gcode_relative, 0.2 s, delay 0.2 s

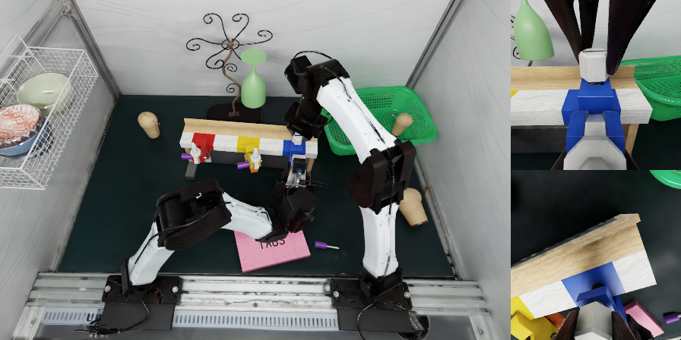R 391 -116 206, 15 6 -99, -48 -87 -13, 30. L 320 -107 148, 99 -9 -9, -9 -100 0, 32. Camera -153 -1 861, 54 1 -84, 2 -100 0

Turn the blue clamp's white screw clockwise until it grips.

T1 G91 G1 X-0.5 Y0.2 Z-0.1 A-0.1 B-0.1 C-1.4 S24.6
T2 G91 G1 X0.0 Y0.0 Z-0.4 A0.0 B0.0 C0.0 S0.0
